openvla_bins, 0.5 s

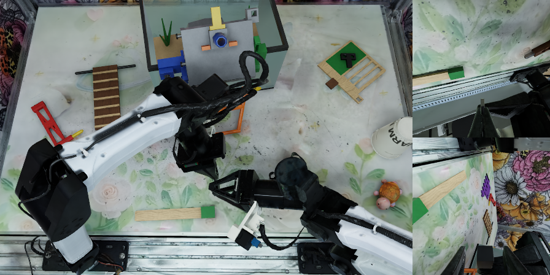R 27 116 718, -92 0 39, -35 -47 -81, 44. L 18 81 735, 35 68 65, 94 -22 -27, 3. Camera 844, -2 -34 -94

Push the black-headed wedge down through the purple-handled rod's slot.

128 128 128 129 128 128 0 128 128 128 128 128 128 0
